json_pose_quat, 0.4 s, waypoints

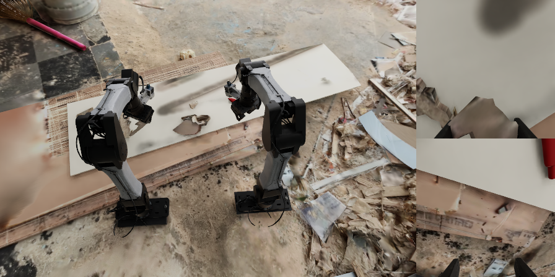R 328 -188 120, -1 1 -100, 57 -82 -1, 56. L 360 236 90, 15 0 -99, -45 -89 -7, 59. Camera -180 -20 891, 47 -2 -88, -6 -100 -1
{"right": {"position": [0.328, -0.188, 0.120], "rotation": [0.006, -0.955, -0.296, 0.005], "gripper": 0.056}, "left": {"position": [0.360, 0.236, 0.090], "rotation": [0.020, -0.970, 0.231, -0.073], "gripper": 0.059}}

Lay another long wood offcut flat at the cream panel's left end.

{"right": {"position": [0.371, -0.038, 0.116], "rotation": [-0.002, -0.905, -0.425, 0.004]}, "left": {"position": [0.349, 0.365, 0.077], "rotation": [0.017, -0.995, -0.024, -0.096], "gripper": 0.053}}
